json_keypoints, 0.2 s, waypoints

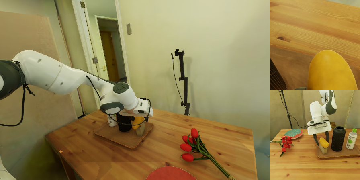R 631 -110 93, 54 17 -82, 30 -95 0, 78. Camera 79 -544 502, 75 60 -28, 59 -80 -13
{"arm": {"points": [566.5, -130.6, 191.9, 616.5, -62.9, 93.4, 646.3, -156.6, 93.1]}}

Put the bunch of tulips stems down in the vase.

{"arm": {"points": [550.4, -142.3, 252.0, 600.2, -74.3, 153.2, 630.4, -168.9, 153.2]}}
